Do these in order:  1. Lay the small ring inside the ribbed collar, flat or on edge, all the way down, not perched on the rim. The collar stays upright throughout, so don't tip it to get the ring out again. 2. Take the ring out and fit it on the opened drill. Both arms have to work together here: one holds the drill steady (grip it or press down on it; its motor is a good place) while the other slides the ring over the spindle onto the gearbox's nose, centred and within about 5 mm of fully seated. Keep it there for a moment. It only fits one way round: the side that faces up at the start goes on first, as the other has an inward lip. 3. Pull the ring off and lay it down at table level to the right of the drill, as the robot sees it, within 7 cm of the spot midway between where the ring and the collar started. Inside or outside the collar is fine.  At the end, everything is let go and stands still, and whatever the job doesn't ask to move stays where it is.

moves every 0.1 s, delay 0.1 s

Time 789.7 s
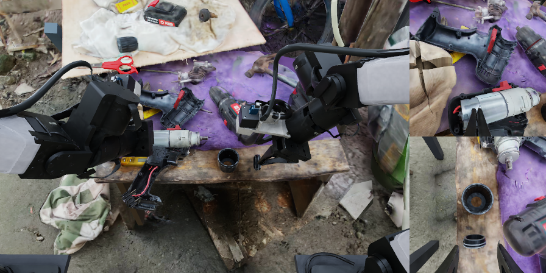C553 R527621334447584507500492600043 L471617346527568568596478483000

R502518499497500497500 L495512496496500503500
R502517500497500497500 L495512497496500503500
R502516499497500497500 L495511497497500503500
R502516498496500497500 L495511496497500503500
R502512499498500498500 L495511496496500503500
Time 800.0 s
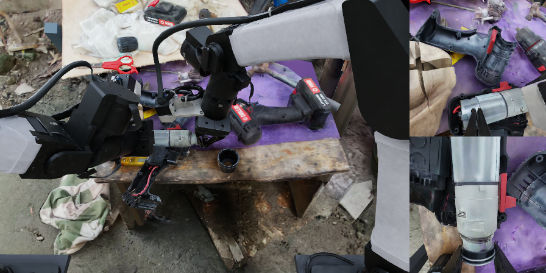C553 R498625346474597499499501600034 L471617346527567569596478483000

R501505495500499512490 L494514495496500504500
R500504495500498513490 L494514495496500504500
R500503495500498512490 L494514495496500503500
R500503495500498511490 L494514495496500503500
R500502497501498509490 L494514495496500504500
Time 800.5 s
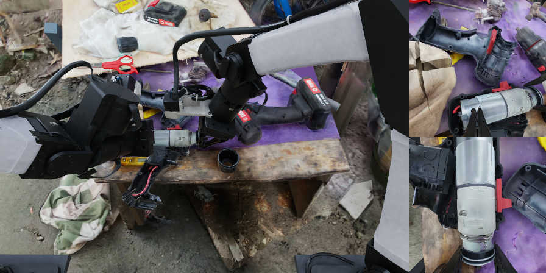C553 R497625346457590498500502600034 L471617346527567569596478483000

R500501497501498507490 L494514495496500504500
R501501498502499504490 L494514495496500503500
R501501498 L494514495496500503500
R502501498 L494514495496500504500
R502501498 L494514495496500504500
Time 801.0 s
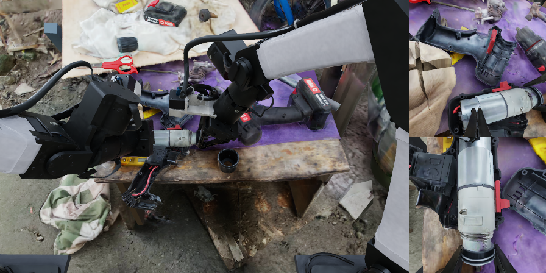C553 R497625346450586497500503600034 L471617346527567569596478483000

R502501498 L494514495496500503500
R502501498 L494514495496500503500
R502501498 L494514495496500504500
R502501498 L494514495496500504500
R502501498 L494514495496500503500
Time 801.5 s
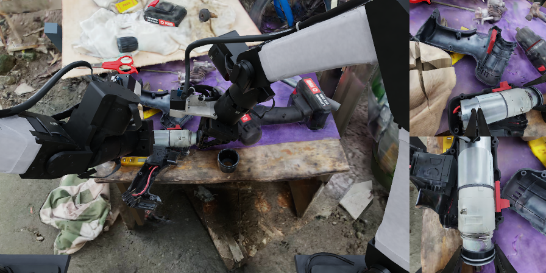C553 R497625346449586499500501600034 L471617346527567569596478483000

R502501499 L494514495496500504500
R501501499 L494514495496500504500
L494514495496500503500
L494514495496500503500
L494514495496500504500
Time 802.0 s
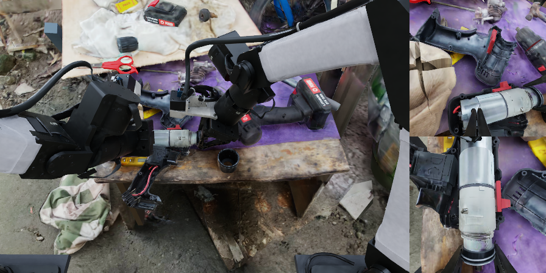C553 R497626346449586499499501600034 L471617346527567569596478483000

L494514495496500504500
L494514495496500503500
L494514495496500504500
L494514495496500504500
L494514495496500503500
L494514495496500503500
L494514495496500504500
R503500505503500498490 L494514495496500504500
R505499511507501496490 L494514495496500503500
R509498512508501494490 L494514495496500503500
R512497511508502493490 L494514495496500504500
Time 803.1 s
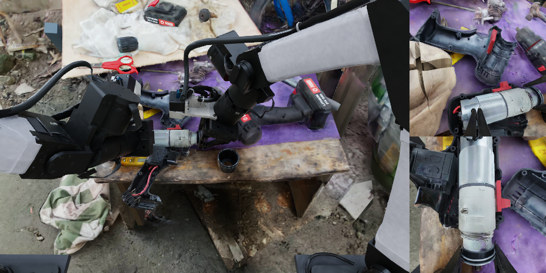C553 R497625346451587501499498600034 L471617346527567569596478483000

R517497511507502491490 L494514495496500504500
R519497510507502490490 L494514495496500504500
R521496510507502489490 L494514495496500504500
R520495510507501489490 L494514495496500503500
R516495510507495489490 L495504496498500501500
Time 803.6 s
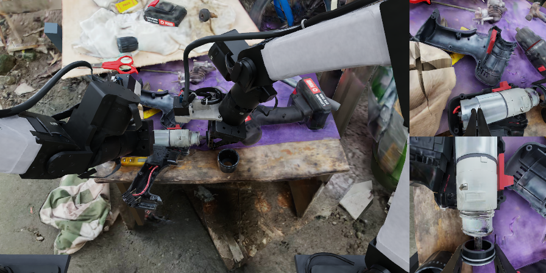C553 R503626346463593505499494600034 L471617346527567569596478483000

R511496511506489488490 L496495497500500499500
R504495516505475485490 L496479494503500496500
R498497520505464482490 L495463491506500493500
R496505520504462482490 L495453485508500492500
R497509517503465484490 L494450479507500493500
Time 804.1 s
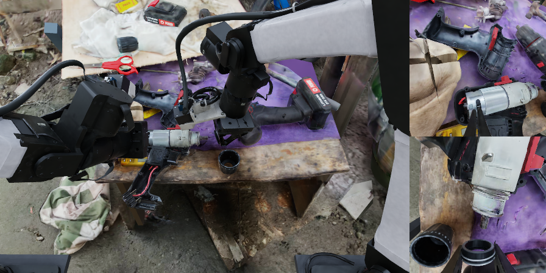C553 R508624346483598499473496596034 L468614344528567569596477483000

R498512515502476490490 L492459475505499495540
R498514514502486494490 L492463477505498495540
R499514511501493497490 L494471486505497495528
R499512508500497498490 L496476493505497495507
R497509508 L498482498504497496500
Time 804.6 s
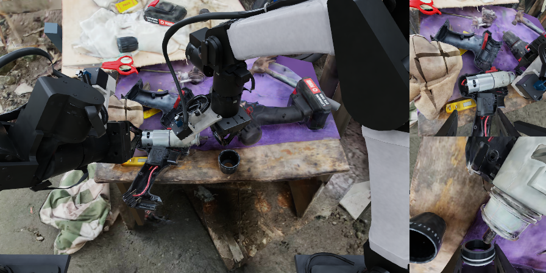C553 R508628348495600496450501586034 L465603334531565569595475481043

R496507508 L500485500504497497500
R496506508 L501485501504498497500
R496505508 L501485502504498496500
R496504508 L501485502504498496500
R496504508 L501485502504498496500
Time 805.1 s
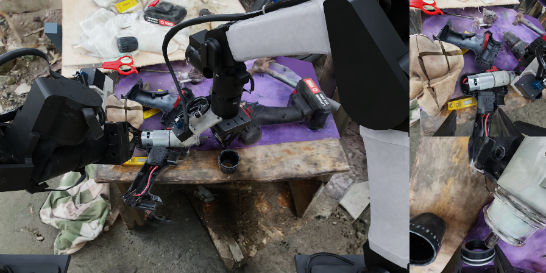C553 R509629348496600496449501586034 L465602334531565570595475481045

R498504506 L501487501504498497500
R499503504 L501490502503499498500
R500503503 L501493502
R500503502 L501495502
R501503501 L502495501
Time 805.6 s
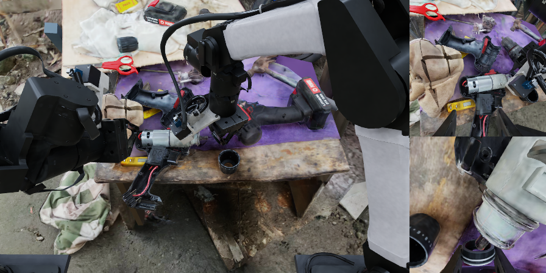C553 R508629350496600496449501586034 L464600334531562572595474482045

R501503501 L502496501
R501503501 L502496501
R501503501 L502496501
R501503500 L502496501
R501503500 L502497501
R501503500
R501503500
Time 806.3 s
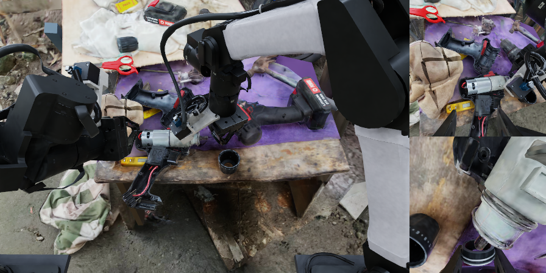C553 R508629350496600496449501586034 L465599334531561573595473482045

R501503500
R501503500
R500503499500500499514
R500503499500500499508
R501503500500500500507
R502495498
R501494497
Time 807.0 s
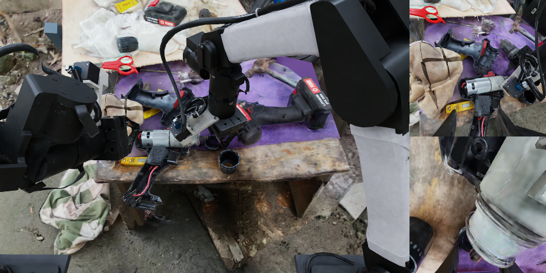C553 R507631350497600496449501586042 L465599334531561573595473482045

R501495497
R501495497
R501495498
R500495498
R499491499
R499488500502500502500
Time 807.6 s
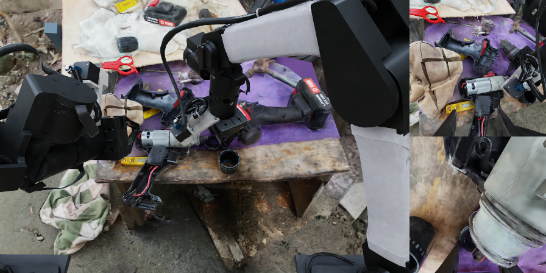C553 R508631350497600496449502586042 L465599334531561573595473482045

R498475501504500504500
R498463501506500505500
R498454502508500507500
R498451502509500507500
R498463501506500505500
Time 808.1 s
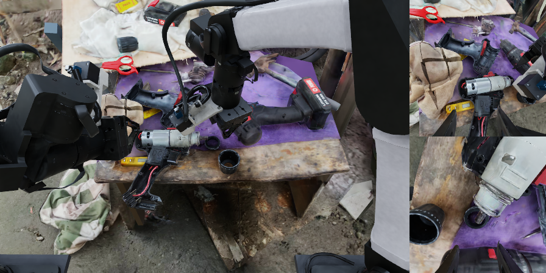C553 R508620350492600503449493586042 L465599334531561573595473482045

R499474500504500504500
R498487502502500502500
R497491503
R497493503
R496493504
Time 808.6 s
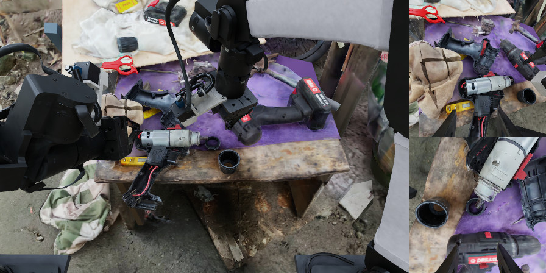C553 R508613349489599506449489585042 L465599334531561573595473482045

R496493504
R496493504
R496493504
R497494503
R498496502
R498497501
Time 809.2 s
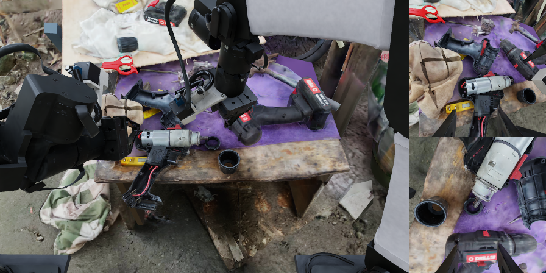C553 R508612350489599507449488585042 L465599334531561572595473482045

R499497501
hold
hold
hold
hold
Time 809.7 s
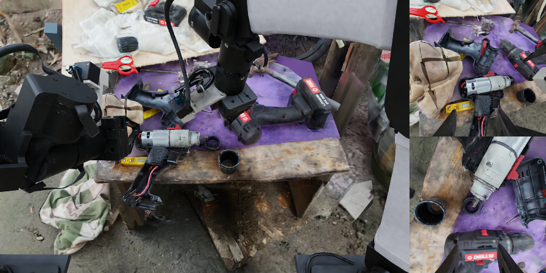C553 R508611350488599508449487585042 L465599334531561572595473482045

hold
hold
hold
hold
hold
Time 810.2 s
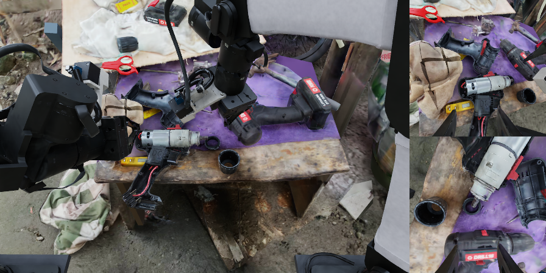C553 R507611350488599508449487585042 L465599334531561572595473482045

hold
hold
hold
hold
hold
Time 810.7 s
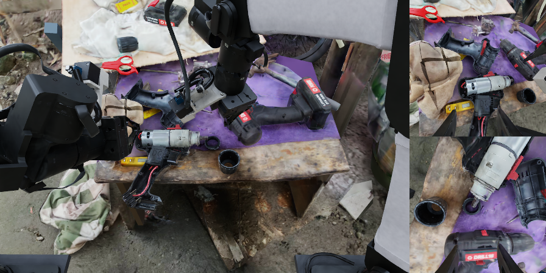C553 R507611350488599508449487585042 L465599334531561572595473482045

done
